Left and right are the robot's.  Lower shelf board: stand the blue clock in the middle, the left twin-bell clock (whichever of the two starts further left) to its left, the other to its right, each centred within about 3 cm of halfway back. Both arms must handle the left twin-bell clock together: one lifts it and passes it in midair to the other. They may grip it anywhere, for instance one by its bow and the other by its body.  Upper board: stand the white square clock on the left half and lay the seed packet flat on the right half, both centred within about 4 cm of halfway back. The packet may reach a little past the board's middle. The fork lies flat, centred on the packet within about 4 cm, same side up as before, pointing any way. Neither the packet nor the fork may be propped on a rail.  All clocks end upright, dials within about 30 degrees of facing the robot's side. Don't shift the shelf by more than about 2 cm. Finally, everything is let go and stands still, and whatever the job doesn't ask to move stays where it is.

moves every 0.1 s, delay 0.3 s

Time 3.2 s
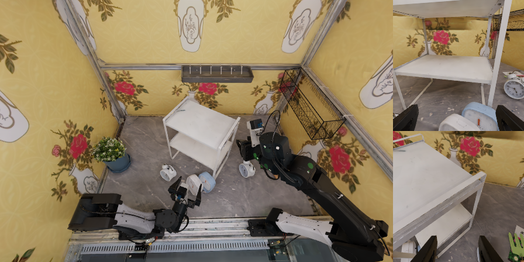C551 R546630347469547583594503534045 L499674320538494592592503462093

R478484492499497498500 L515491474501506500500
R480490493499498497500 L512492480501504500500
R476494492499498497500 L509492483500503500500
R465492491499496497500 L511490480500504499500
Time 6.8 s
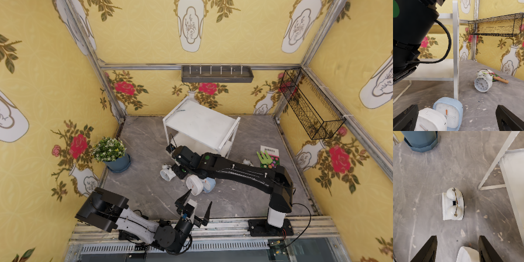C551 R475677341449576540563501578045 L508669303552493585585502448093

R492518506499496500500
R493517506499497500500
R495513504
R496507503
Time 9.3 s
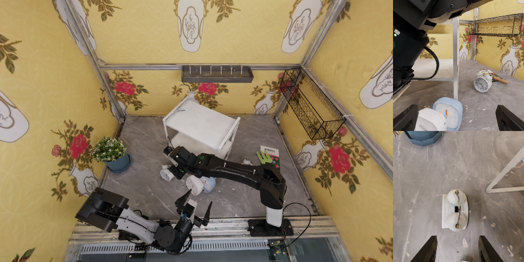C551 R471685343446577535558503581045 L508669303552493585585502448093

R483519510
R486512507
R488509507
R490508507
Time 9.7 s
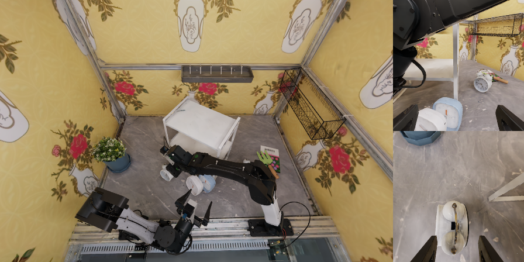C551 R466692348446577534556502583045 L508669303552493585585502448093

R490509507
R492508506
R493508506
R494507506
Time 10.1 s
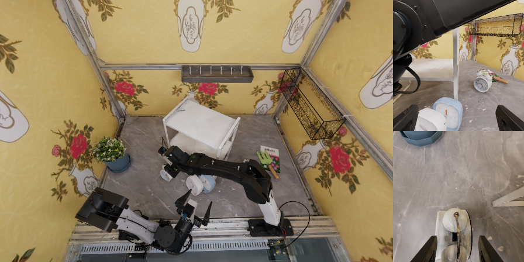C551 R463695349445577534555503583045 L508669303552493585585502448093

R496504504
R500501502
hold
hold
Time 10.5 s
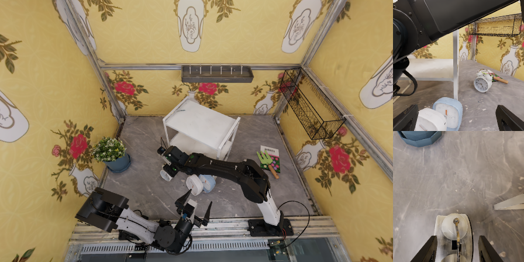C551 R462696350445576534555503583045 L508669303552493585585502448093

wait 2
R500500501500500500460
R500501500500500500460
R500501499500500500477
R500501500
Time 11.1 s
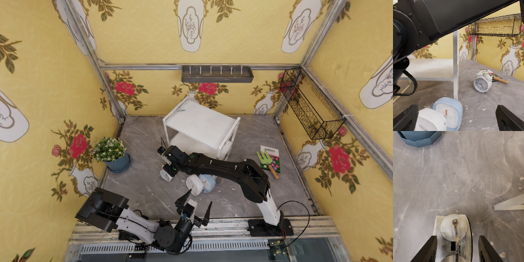C551 R462696350445576533555503583034 L508669303552493585585502448093

hold
hold
R498480501501500502498
R497458502502500504498
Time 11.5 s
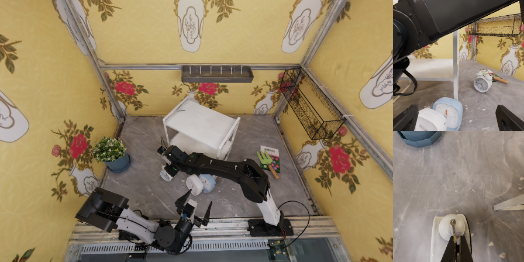C551 R462696350445576533555503584003 L508669303552493585585502448093

R503444496502499504498
R508435490502499505498
R522442481501499503498
R531448476
R536456473500500502498
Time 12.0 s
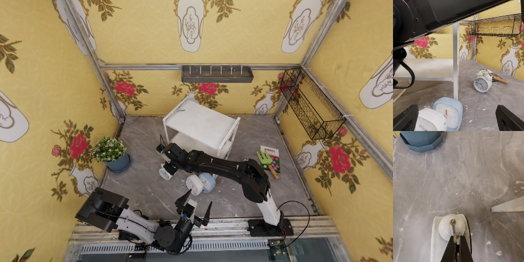C551 R462691350445576533555503584003 L508669303552493585585502448093

R527472479
R525477479
R526478478
R534475474
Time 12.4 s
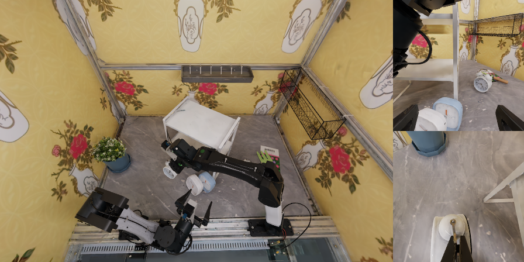C551 R471677345443575534555504584003 L508669303552493585585502448093

R527472479
R527469480501500503498
R529473479
R536477475
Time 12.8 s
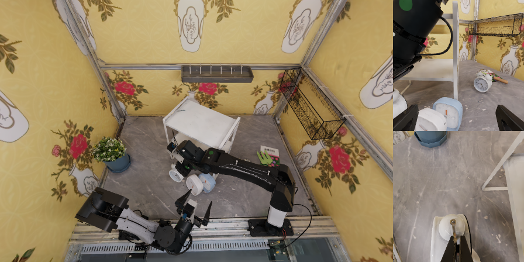C551 R479673340445577532554503584003 L508669303552493585585502448093

R528481479
R529480480
R531481480501500501498
R538483476
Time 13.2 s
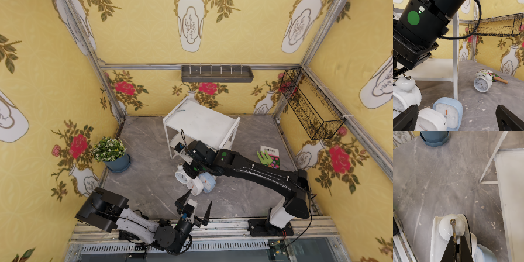C551 R488666335444576532553503585003 L508669303552493585585502448093

R530484480
R531483481501500501498
R530486482500499500498
R532489481
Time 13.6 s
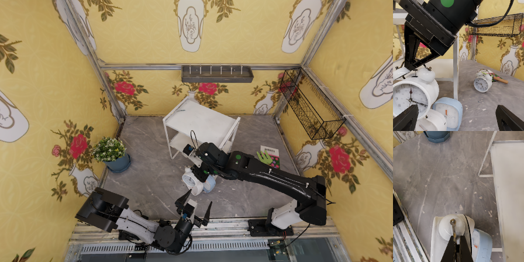C551 R497662329443576532553503585003 L508669303552493585585502448093

R529488482
R521492486
R517495489
R515497491
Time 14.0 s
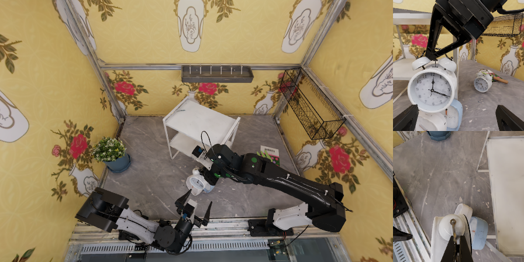C551 R506657324443576532552503585003 L508669303552493585585502448093

R515497491
R515495492
R513494493500499501498
R512494494
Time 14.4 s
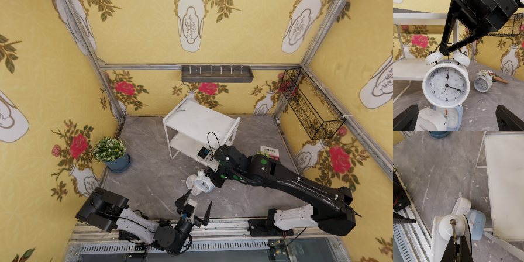C551 R510655322443576532552503585003 L508669303552493585585502448093

R511496494
R508497496
R505499498
R503499499
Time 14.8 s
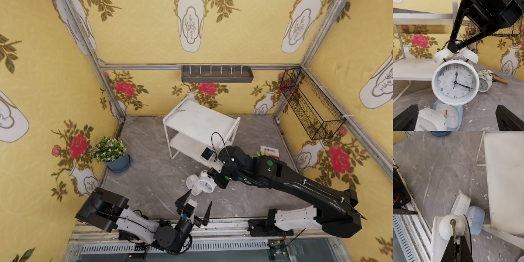C551 R513654320443576531552503586003 L508669303552493585585502448093

R503499499
R502498498
R502498498
R502498498
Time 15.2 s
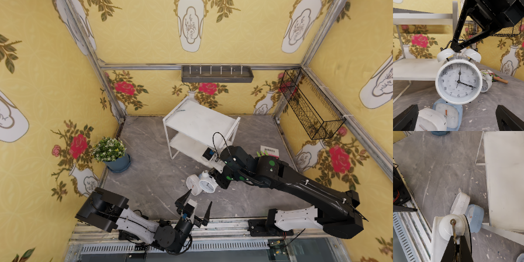C551 R514654320443576531551503586003 L508669303552493585585502448093

R502498498
R502498498
R502498498
R502498498
R501498499
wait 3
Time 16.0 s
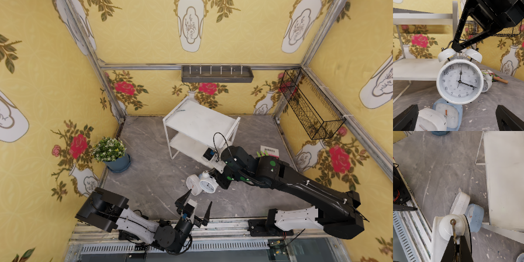C551 R515654320443576531551503586003 L508669303552493585585502448093

hold
L507499504500499501500
L514498509501498501500
L519497513501497501500
L519498516501496501500
L514497516500498499500
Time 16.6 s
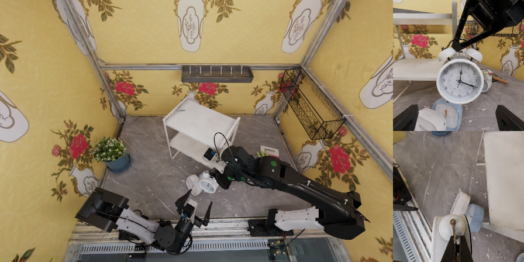C551 R515654320443576531551503586003 L509669303552493585586502448093

L510495516
L509498516
L509500514
L509500511499501500500
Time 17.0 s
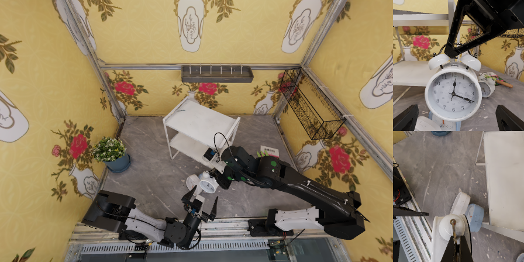C551 R515654320443576531551503586003 L514668308548493587588503452093

L508501509
L507501509
L506501509
L506501509
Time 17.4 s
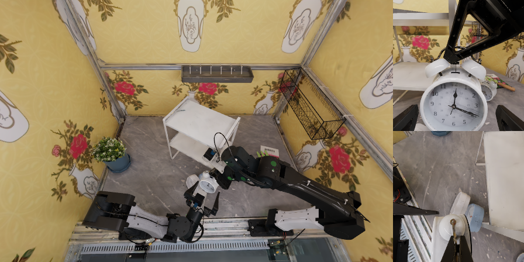C551 R515654320443576531551503586003 L517668312548493587588502452093

L503501506
L499500505
L498500503
L497500503
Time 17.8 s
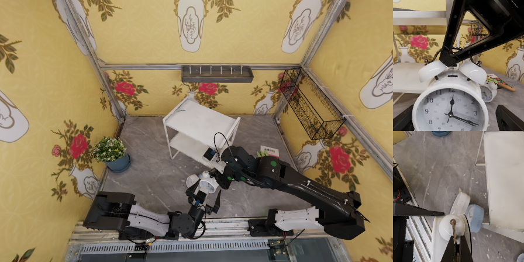C551 R515654320443576531551504586003 L518668314549493587587502451093

L497499503
L497499503
L497499503
L497499503
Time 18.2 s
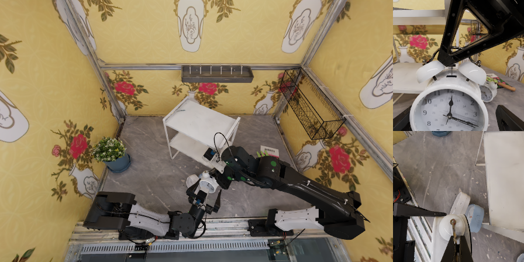C551 R515654320443576531551504586003 L518668314549493587587503451093

L497499503
L497499503
L498500502
L498501501
L499501501
L499501501
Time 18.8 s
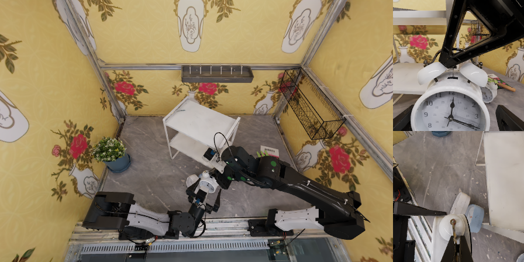C551 R515654320443576531551504586003 L518668315549493587587502451093

L499501501
L498501501
L498501501
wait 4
L499501500501499500460
L499501500501499500460
L502500498501501500460
L502500498500501500460
L502500498500501500460
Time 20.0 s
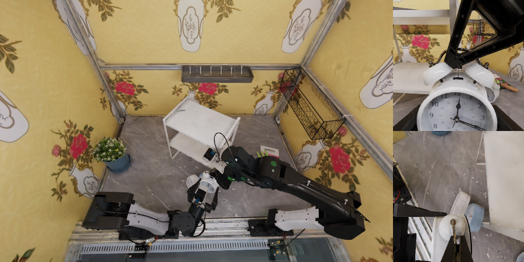C551 R515654320443576531551504586003 L517668315548494588588503453077

R500500500 L502500498
R501500500500500499498 L501499498
L502499498
L502499498
L502500498
L502499498
R501500500500500499527 L502499498
R501500500500500499527 L502499498
R501501500500500499519 L502499498
R501502499 L501497498
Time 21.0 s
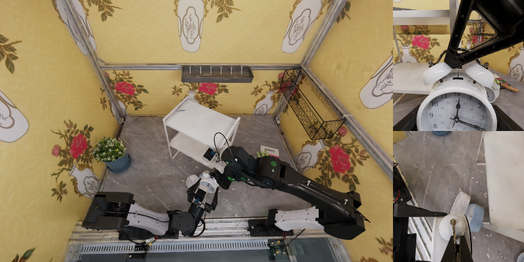C551 R515654320443576531551504586006 L517668315548494588588503453077

R501504499 L501497499
R501503499 L501497499
R507494495 L501497499
R514485491500500500500 L501497498
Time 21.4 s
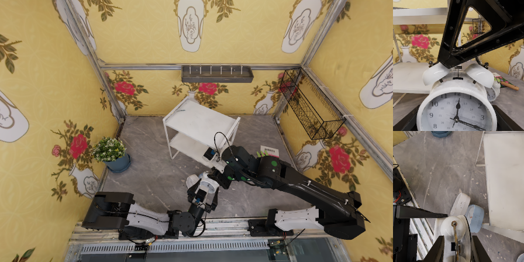C551 R515653320442575531551504586029 L518668315548494588588504452077

R523476487 L501497498
R531474484499501498500 L500497499
R540485489496505497539 L500497500
R545499495493508496539 L500497500
R545519507491512497520 L495496504500500497490
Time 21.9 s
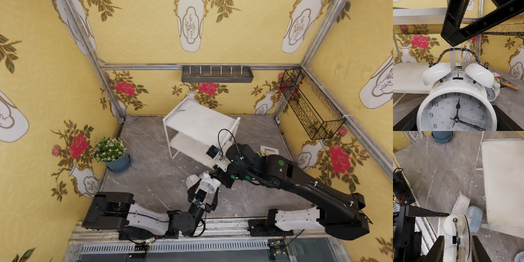C551 R517646319440573532551504586029 L518668315548494588588504452077

R540528516491515499500 L491495509500499496490
R531532516491513500500 L488494512500499496490
R524531518492513502500 L482492520500497496490
R520529520493513505500 L477492525500496496490
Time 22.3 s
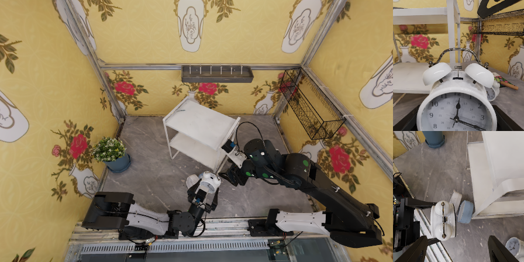C551 R529641321441572538559506580067 L517669316548494587588505452077

R520529520494513505500 L475494528500495498490
R519529520495513506500 L474496528500495499490
R517529520495513507500 L475498528500496500490
R517529520495513507500 L475499529500496500490
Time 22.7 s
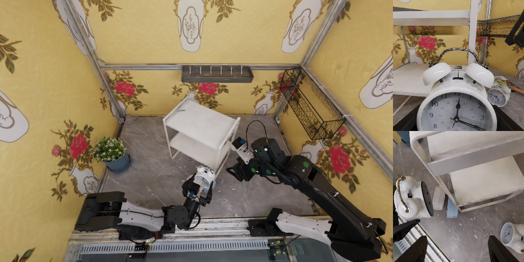C551 R539650329448574543572512568067 L510667323544493590590502456077

R513525517495511506500 L474498529501496500490
R510521514496508506500 L475497529501496500490
R508518511497507505500 L476497527501497500490
R505514506497504503500 L476492528501497498490
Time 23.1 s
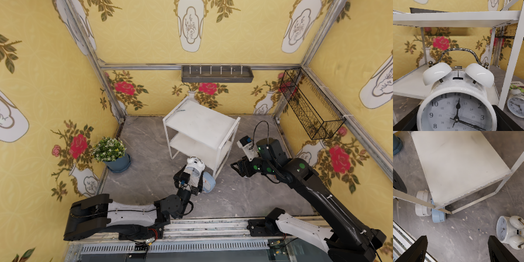C551 R546659337452573548582518555067 L500666333535493593593501465077

R501509501498501502500 L479490526501498498490
R499506498 L482488523501499497490
R500507497 L489488517502500497490
R500508496 L492486514502501497490
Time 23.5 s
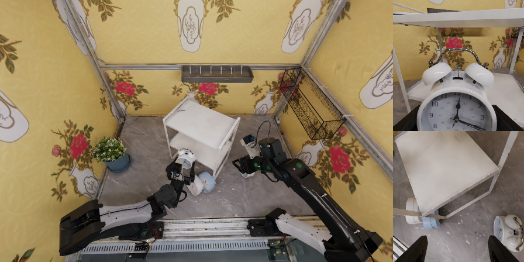C551 R549662342453572551585521548067 L490665344528493596596502473077

R500508496497500500500 L494485512503501497490
R500508495497500500500 L494483511503500496490
R500508495497500500500 L495481509504500495490
R501508496497500499500 L496480508504500495490
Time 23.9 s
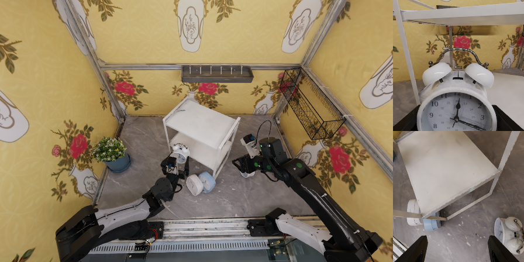C551 R549662342452571551585522549067 L484666350525494597597503476077

R501508496497500499500 L497479506504500495490
R501508496497500499500 L499481504504500495490
R501508495497500500500 L501484502504500496490
R501508496497500500500 L500487502503499497490
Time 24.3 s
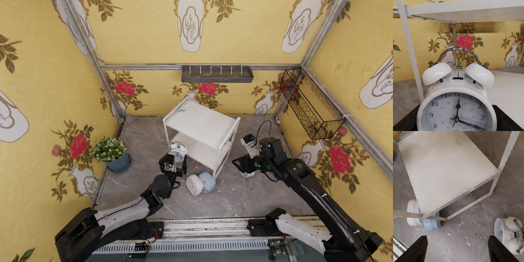C551 R549662342452571551585522549067 L481667352524496597597504476077

R501508496497500499500 L500488502503499497490
R500508495 L500488502503499497490
R500508495 L500487502504499497490
R501508496497500499500 L500487502504499497490
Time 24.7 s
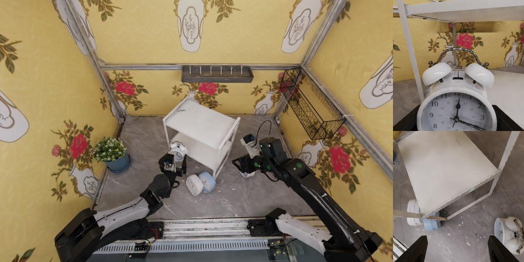C551 R549662342452571551585522549067 L481667353524496597597504476077

R502508496497501499500 L500487502504499497490
R501508496497501499500 L500487502504499496490
R501508496497500499500 L500486502504499496490
R502508496 L499486501504499496490
R502508496 L499485501504499496490
R501508496 L499485501504499496490
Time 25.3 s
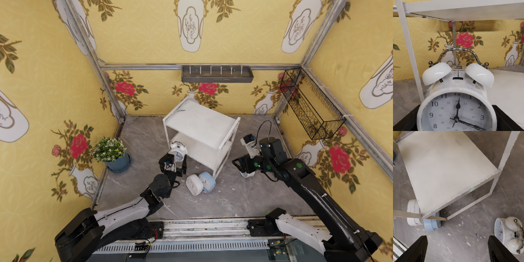C551 R549662342452571551585522549067 L481668353524497597597504476077

R501508496 L499485501504499496490
R501508496 L499485501504499496490
R501508496 L499485501504499496490
R501508496 L499485501504499496490
R501508496 L499487501504499496490
R501508496 L499490501503499497490
R501508495 L499494501
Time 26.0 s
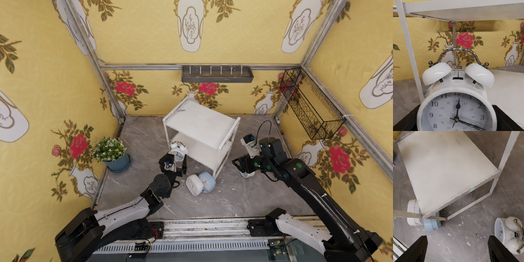C551 R549662342452571551585522549067 L481667353524496597597504476077

R501508496 L499498501
R501508496
R501508496
R501508496
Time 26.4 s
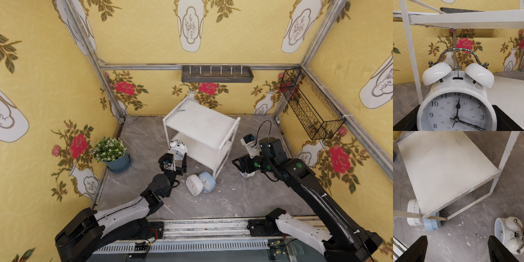C551 R549662342452571551585522549067 L482664353524493597597501476077

R501508496 L504494510501499499490
R501508495 L509488518502498498490
R501508495 L511489530
R501508496 L511493535
R501508496 L509500533
R501508496 L510503528501503500490
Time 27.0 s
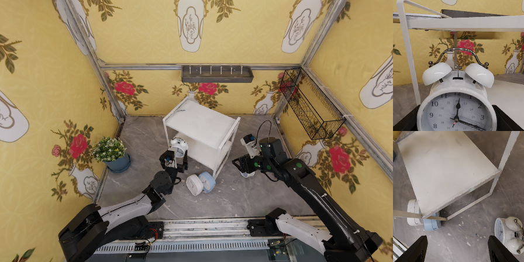C551 R549662342452571551585522549067 L483662357522492597598501478077

R501508496 L511506521501504499490
R501508495 L510507517501504499490
R501508496 L509509514501504499490
R501507496 L508511513500504499490
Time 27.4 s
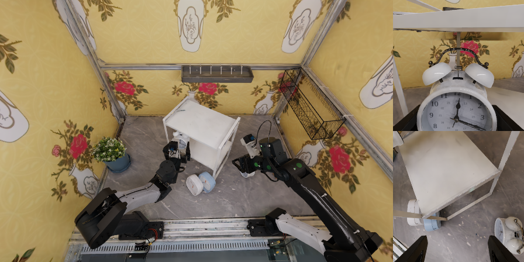C551 R549662342452571551585522549067 L484662368519492598598501481077

R500506496 L507512512500503499490
R500506496 L507512511
R501506496 L507509511
R501506497 L506506513
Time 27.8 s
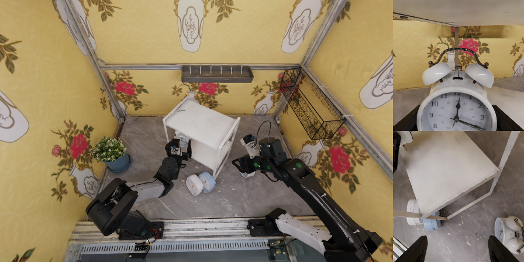C551 R549662342452572551585522548067 L486666373520492598598502480077

R501506496 L506503515500502499490
R501506496 L507503516
R501506496 L506505510
R501506496 L506507509498503501490
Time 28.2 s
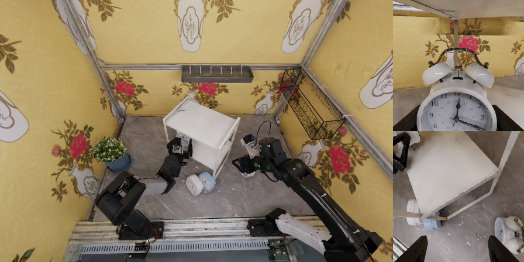C551 R549662342452572551585522548067 L487669377521492598598502480077

R501506496 L505509509498503501490
R501506496 L505508510497502501490
R501506496 L506510510497502501490
R501506496 L506510508497502501490
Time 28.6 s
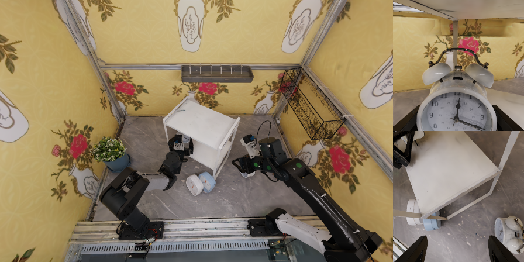C551 R549662342452572551585522548067 L488668381521491597598501479077

R501506496 L505511509496502502490
R501506496 L503512505496502502490
R501506496 L502512501496501502490
R501506497 L502513499496501502515
